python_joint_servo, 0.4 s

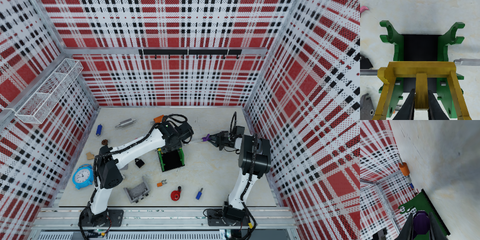R joints -15 114 57 0 -63 56, 416 -258 59, 46 80 -37, -47 -14 -87, 20. L joints -55 121 117 -78 -25 -71, 306 -18 157, 41 12 -90, 30 -95 1, 16. Camera -124 -71 879, 65 0 -76, 0 -100 0
right.servo_j([-0.257, 1.981, 0.986, 0.006, -1.105, 0.979])
right.gripper.move(0.020)
left.servo_j([-0.964, 2.109, 2.047, -1.353, -0.430, -1.245])
left.gripper.move(0.016)

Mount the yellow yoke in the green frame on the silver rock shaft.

right.gripper.move(0.000)
left.servo_j([-0.927, 2.137, 2.077, -1.375, -0.337, -1.204])
left.gripper.move(0.000)
